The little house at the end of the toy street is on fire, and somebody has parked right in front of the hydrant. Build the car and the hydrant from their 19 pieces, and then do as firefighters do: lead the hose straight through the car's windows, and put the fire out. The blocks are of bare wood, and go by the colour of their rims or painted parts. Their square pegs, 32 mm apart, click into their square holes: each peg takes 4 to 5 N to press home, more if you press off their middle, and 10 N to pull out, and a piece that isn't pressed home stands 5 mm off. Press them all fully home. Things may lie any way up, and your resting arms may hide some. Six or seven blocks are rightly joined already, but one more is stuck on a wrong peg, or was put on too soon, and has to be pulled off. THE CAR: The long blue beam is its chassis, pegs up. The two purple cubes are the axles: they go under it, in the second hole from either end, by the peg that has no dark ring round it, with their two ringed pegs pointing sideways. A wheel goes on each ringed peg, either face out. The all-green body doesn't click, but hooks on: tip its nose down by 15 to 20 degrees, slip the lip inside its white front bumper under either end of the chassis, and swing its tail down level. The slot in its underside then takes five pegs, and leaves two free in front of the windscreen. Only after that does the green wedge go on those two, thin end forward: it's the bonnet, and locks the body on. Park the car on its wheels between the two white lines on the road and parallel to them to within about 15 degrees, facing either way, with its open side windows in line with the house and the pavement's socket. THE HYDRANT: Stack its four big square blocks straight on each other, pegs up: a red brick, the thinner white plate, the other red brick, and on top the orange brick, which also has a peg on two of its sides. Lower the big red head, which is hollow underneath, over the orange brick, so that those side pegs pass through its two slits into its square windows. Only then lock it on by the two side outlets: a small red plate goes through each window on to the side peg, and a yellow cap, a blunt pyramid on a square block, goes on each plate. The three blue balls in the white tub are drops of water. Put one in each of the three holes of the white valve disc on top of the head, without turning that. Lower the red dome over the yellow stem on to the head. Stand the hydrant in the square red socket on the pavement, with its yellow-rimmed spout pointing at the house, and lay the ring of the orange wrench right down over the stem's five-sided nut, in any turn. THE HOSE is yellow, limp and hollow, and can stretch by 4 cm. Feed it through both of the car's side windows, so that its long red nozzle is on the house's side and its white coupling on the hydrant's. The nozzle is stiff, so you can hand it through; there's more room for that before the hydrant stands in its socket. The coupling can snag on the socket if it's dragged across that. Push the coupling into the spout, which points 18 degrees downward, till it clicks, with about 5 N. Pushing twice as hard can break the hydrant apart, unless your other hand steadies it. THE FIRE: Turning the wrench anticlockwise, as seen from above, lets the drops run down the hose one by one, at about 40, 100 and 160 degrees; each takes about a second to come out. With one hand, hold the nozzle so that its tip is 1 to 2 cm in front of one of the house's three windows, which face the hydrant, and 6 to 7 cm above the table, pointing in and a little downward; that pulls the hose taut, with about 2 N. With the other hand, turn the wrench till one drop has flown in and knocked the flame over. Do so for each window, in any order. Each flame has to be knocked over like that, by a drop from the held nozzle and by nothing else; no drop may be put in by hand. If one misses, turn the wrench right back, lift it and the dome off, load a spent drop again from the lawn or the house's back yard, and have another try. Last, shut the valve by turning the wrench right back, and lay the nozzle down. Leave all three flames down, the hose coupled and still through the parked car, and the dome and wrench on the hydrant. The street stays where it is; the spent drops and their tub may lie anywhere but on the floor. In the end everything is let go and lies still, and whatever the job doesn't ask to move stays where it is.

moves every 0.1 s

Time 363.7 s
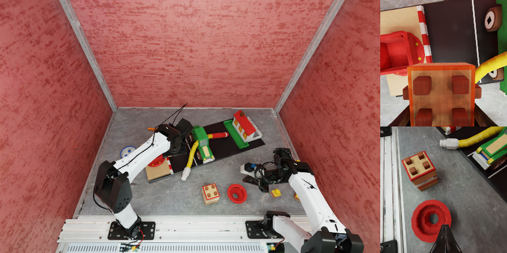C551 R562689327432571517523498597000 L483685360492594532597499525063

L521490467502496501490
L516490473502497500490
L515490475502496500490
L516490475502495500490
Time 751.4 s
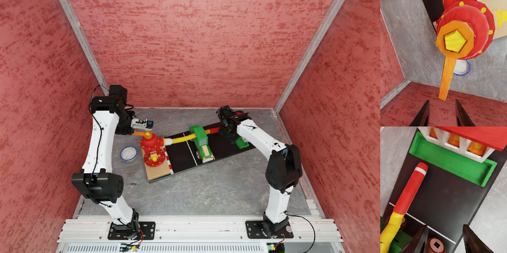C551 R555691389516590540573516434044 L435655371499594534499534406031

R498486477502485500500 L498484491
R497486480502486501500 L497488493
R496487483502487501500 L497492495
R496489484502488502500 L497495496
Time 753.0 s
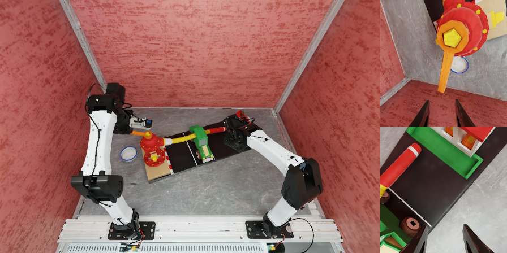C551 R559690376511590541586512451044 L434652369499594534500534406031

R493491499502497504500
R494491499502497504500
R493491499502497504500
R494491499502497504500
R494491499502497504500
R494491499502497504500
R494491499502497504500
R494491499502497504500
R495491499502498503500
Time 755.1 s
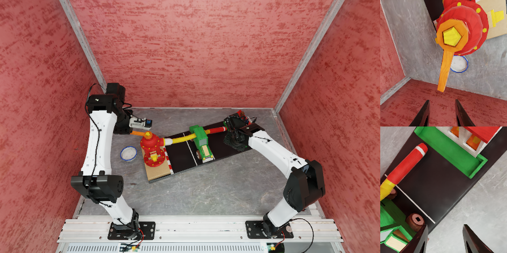C551 R557687376507590543587515454044 L434651369498594534500534406031

hold
hold
hold
hold
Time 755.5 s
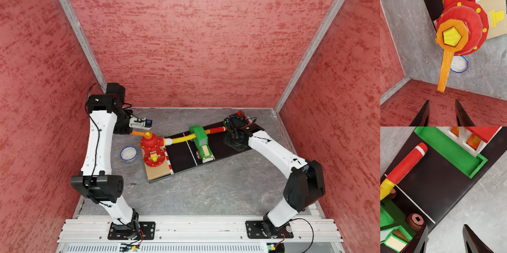C551 R557687376507590543587515454044 L434651369498594534500534406031

done
